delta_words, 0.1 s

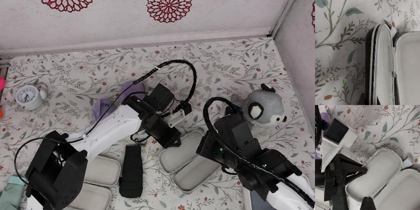R 121 674 249, -32 80 52, 86 47 -20, 0. L 51 786 289, 54 83 -14, 52 -46 -72, 9. Camera 833, -1 88 48, 100 1 0

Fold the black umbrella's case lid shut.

R right 0 tipaway 0 L left 36 up 22 away 12 tipaway 2 ccw 14 tipright 3 close 9
